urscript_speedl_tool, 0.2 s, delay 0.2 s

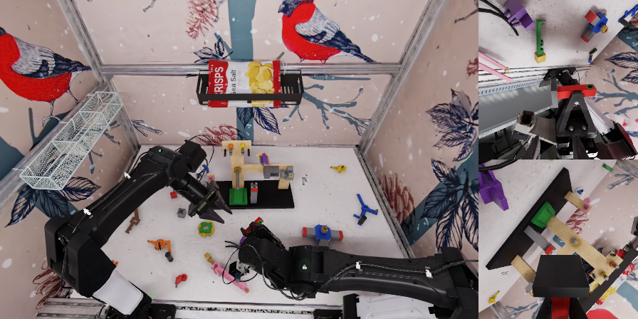R 31 607 315, -26 47 84, -63 -74 22, 14. L -51 563 329, 70 65 -28, 69 -53 49, 28. Camera 802, -1 72 70, 100 2 0

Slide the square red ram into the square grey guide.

speedl(in_tool([-0.008, 0.002, 0.006, -0.01, -0.02, 0.04]), a=5) # right
rq_move(255) # right
speedl(in_tool([-0.002, -0.001, 0.001, 0.01, 0.01, 0.00]), a=5) # left
rq_move(182) # left
